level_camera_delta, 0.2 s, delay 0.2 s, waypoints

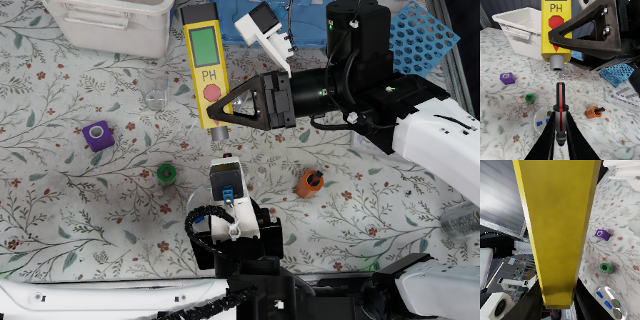R 24 457 237, -97 20 -15, 9 84 53, 35. L 48 503 141, -3 46 89, 98 -18 12, 14. Camera 694, 11 93 35, 99 -11 0

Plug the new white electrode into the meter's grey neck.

R500500500501500499465 L498502504500499498486
